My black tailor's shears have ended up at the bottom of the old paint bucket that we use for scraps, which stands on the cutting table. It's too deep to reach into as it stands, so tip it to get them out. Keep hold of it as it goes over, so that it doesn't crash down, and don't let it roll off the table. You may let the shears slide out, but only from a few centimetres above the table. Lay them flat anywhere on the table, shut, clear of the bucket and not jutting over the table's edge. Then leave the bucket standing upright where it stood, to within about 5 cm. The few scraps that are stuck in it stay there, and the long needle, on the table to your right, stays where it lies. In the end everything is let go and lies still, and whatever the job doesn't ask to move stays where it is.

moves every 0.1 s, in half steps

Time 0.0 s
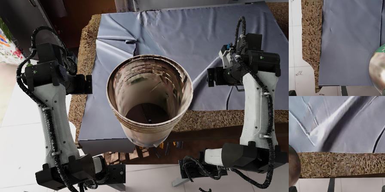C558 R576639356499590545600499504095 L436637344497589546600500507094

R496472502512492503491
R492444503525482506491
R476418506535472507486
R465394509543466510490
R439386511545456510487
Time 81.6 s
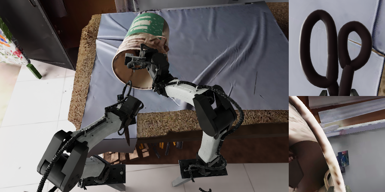C558 R497639408464495593518402501012 L472700341487589543597503523026

R515506507501508494490 L429426566524512502490
R517508509501508494490 L434430574526514502490
R515508507501508494490 L436430580526516502490
R515508507501508494490 L439432593530516500490
R515506507501508494490 L443430607534516499490
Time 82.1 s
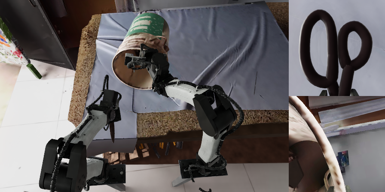C558 R497639408464495593518402501012 L456700344489592537598503520026

R515508509501508494490 L442430623538516501490
R517508507501508494490 L466422617540516503490
R517508509501508494490 L465420629545516504490
R515506507501508494490 L480414618547512504490
R515508507501508494490 L463422630545510504490
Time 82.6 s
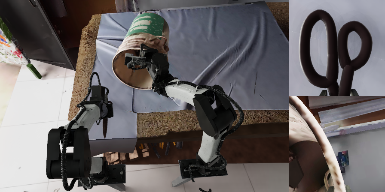C558 R497639408464495593518402501012 L448703350494593536599501514026

R517508507501508494490 L469420615543506507490
R517508509501508494490 L458424626543506507490
R515508509501508494490 L459430630545506508490
R515508507501508494490 L464428623543504509490
R515508507501508494490 L466430623543504509490
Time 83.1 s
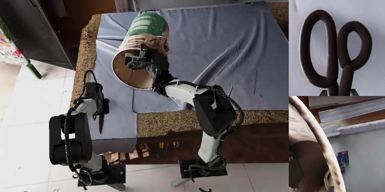C558 R497639408464495593518402501012 L443706357495593536599500513026

R517508507501508494490 L468428621543506509490
R515506509501508494490 L466430623545504508490
R515508507501508494490 L469430611543502509490
R517508507501508494490 L476434600539502509490
R517506507501508494490 L480438594537502507490
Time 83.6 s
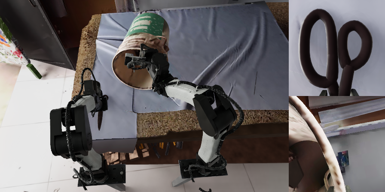C558 R497639408464495593518402501012 L440708363496592539599499511026

R515508507501508494490 L480442594537502507490
R515508507501508494490 L479444590535502507490
R517508509501508494490 L481446586533500507490
R517508507501508494490 L481450582531500507490
R515508507501508494490 L481450580531500507490
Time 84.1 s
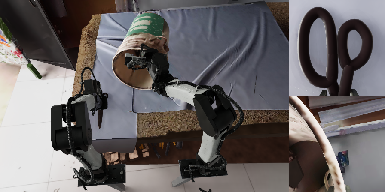C558 R497639408464495593518402501012 L439710367496591542599499510026

R515508507501508494490 L482448574529500508490
R517508509501508494490 L484444570529500506490
R515506507501508494490 L485442565529500506490
R515508507501508494490 L485442565527500506490
R517508507501508494490 L485442565527500508490
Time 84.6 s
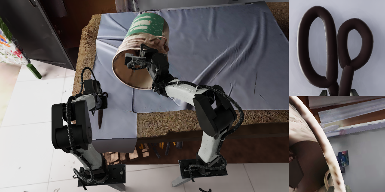C558 R497639408464495593518402501012 L439710367497590543600499510025

R517508507501508494490 L485442565527500508490
R517508509501508494490 L485442561527498506490
R517508509501508494490 L487446555525498506490
R515508507501508494490 L490458543521498506490
R515506507501508494490 L492472527516498505490
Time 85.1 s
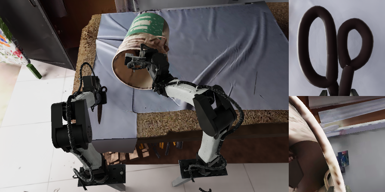C558 R497639408464495593518402501012 L438705374495587550600500510025

R515508507501508494490 L493482515510498503490
R517506509501508494490 L495488506506498503490
R517508509501508494490 L496490502
R515508507501508494490 L498492500
R517506507501508494490 L498492500
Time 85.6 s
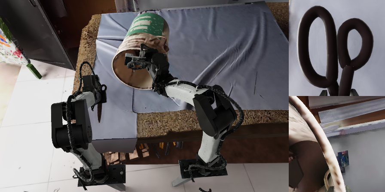C558 R497639408464495593518402501012 L438704376495585552600500510025

R515508507501508494490 L500494498
R515506507501508494490 L500494498
R517508509501508494490 L500494498
R517508509501508494490
R515508507501508494490 L502502496
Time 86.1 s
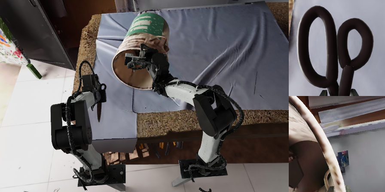C558 R497639408464495593518402501012 L437703376494584553599501510025

R515508507501508494490 L502506496
R517506509501508494490 L502506496
R517506507501508494490 L502506496
R517508507501508494490 L502516496492500499490
R515508507501508494490 L502526496484500497490
R515508507501508494490 L502536496484500497490
R517508509501508494490 L502546496486500497490
R517506509501508494490 L502554496486500497490
R517506507501508494490 L502554498488500497490
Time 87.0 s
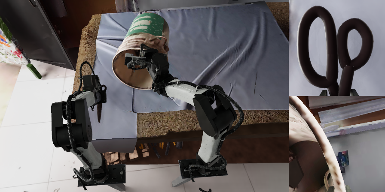C558 R497639408464495593518402501012 L437705376494586551599501510025

R513498487496506494490 L502550498492502499490
R511490467490502495490 L502546500492500499490
R509480441484498495490 L502542496492500499490
R511470417478496496490 L503544492490500499490
R511468411477496494490 L503542490490500499490
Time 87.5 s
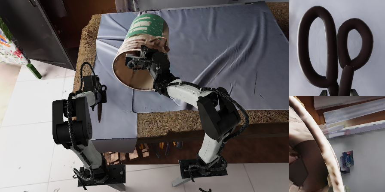C558 R497639405462501592517402509011 L437707377494585552599501510025

R507464393481496494490 L503542488490500497490
R511460389484496497490 L503542486488500497490
R517458392484498503490 L503544486488500497490
R521460388487502507490 L505538486488502497518
R523464386491504509490 L503524488492502499518
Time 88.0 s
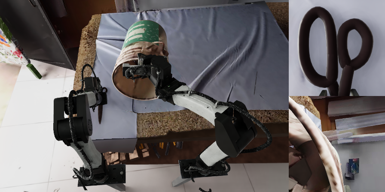C558 R494637388455513588507402517011 L437711377494587550599501510034

R527466385493504511490 L504508496498502498516
R529464387495506510490 L503512488494500499500
R533462389495506510490 L505514484492500499500
R533464395497508510490 L504516480490500499500
R535464395499508510490 L504506476490500499500
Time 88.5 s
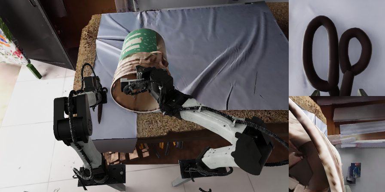C558 R492637369451517585502402520012 L437710378494585552599501510042

R537466395499508510490 L504496474490500499500
R540464404499510512490 L504488472490500499500
R542464404499510512490 L504470474492500499500
R544464404499512514490 L504450476
R547464410499512514490 L502440480
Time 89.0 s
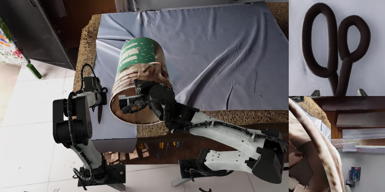C558 R491636351447520582496402521012 L437708374494588548599501510042

R551464410499512516490 L500428480
R555462411499514516490 L498420480
R557462415499514518490 L496414480
R559462417499514518490 L492408479502500500500
R564462418499514518490 L488408473
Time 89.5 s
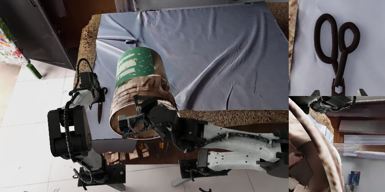C558 R492636331443523579490403521012 L437696371494587549599501511042

R564462426499516518490 L488414471
R568462430499516518490 L485416467500500500500
R571460434498518520490 L485418463
R571456440498518520490 L485424459
R571448442494520519490 L480424457502502498500
